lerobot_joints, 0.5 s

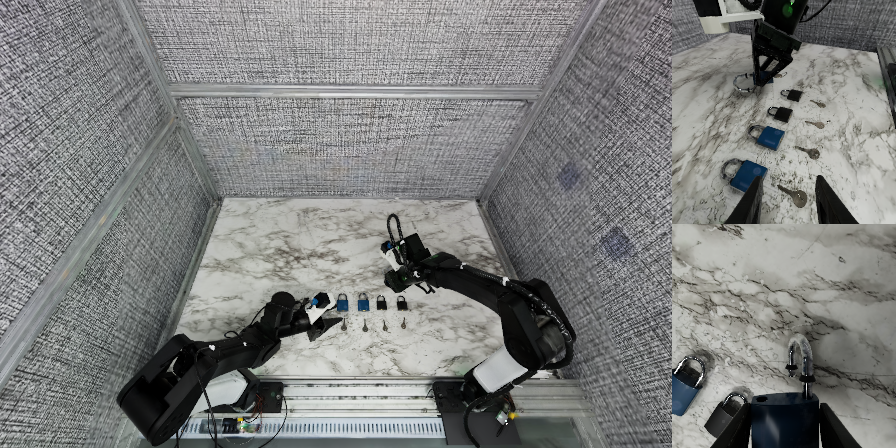R joints 27 93 56 -27 -5 -5, 324 -125 65, 34 26 -90, 55 -83 -3, 46. L joints -34 69 8 39 32 12, 196 64 99, 34 -88 -33, -93 -37 1, 37. Camera -119 68 887, 64 -1 -77, 0 -100 1
{"right_j1.pos": 27.3, "right_j2.pos": 93.0, "right_j3.pos": 55.8, "right_j4.pos": -27.0, "right_j5.pos": -5.0, "right_j6.pos": -4.7, "right_grip.pos": 49, "left_j1.pos": -33.9, "left_j2.pos": 69.3, "left_j3.pos": 7.9, "left_j4.pos": 38.8, "left_j5.pos": 32.2, "left_j6.pos": 12.4, "left_grip.pos": 40}

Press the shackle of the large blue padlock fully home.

{"right_j1.pos": 28.4, "right_j2.pos": 88.0, "right_j3.pos": 52.7, "right_j4.pos": -25.5, "right_j5.pos": -18.7, "right_j6.pos": -27.5, "right_grip.pos": 0, "left_j1.pos": -25.4, "left_j2.pos": 77.2, "left_j3.pos": 15.3, "left_j4.pos": 36.6, "left_j5.pos": 46.5, "left_j6.pos": 18.5, "left_grip.pos": 41}
